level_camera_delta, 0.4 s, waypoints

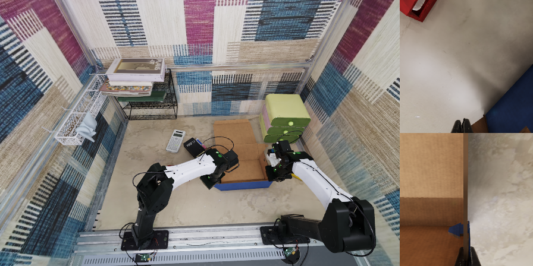R 331 793 353, -1 99 16, 100 0 6, 5. L 29 796 336, -11 99 12, 76 0 65, 2. Camera 883, -2 78 63, 100 3 0

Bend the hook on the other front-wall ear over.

R500500500500500500495 L505495513502542500498
